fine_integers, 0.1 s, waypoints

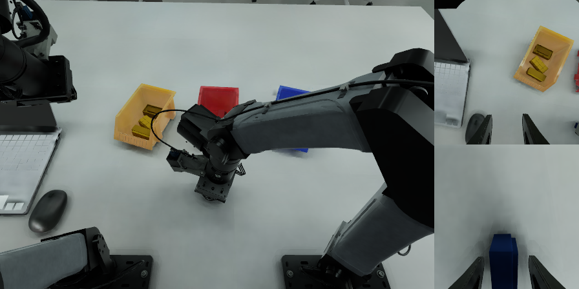R 185 11 24, 6 17 -98, 95 -32 1, 50. L 271 291 240, 49 7 -87, 14 -99 -1, 36. Camera -77 1 567, 58 0 -81, 0 -100 0
18457,1066,2352,-24624,-17725,-2240,5044,27064,29115,24023,-29895,-2059,-7966,3589

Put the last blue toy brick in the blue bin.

18365,793,1606,-24719,-17683,-2058,0,27067,29136,24020,-29896,-2096,-7944,3606
